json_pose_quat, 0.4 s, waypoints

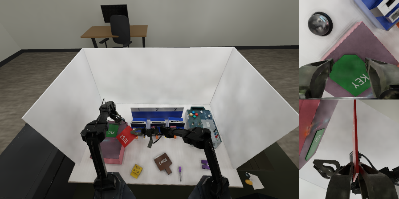R 316 194 227, -8 100 -4, -47 -1 88, 3. L 445 343 158, 1 0 -100, -74 -68 0, 61. Camera -123 36 1010, 69 4 -72, 3 -100 -3
{"right": {"position": [0.316, 0.194, 0.227], "rotation": [0.141, -0.201, 0.691, 0.680], "gripper": 0.003}, "left": {"position": [0.445, 0.343, 0.158], "rotation": [0.000, 0.916, -0.402, 0.004], "gripper": 0.061}}

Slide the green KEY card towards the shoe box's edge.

{"right": {"position": [0.372, 0.177, 0.273], "rotation": [0.212, -0.431, 0.673, 0.562], "gripper": 0.000}, "left": {"rotation": [0.000, 0.918, -0.397, 0.007], "gripper": 0.062}}
